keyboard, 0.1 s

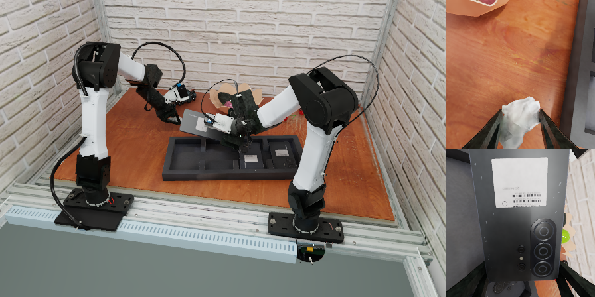R 13 600 921, -38 59 71, 24 -68 69, 79. L -182 641 1072, 57 80 17, 28 0 -96, 49. Camera 701, 0 59 81, 100 0 0

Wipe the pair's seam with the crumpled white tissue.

R> d3 f2 s13 k3 e5 x41 L> a1 f6 s1 x43
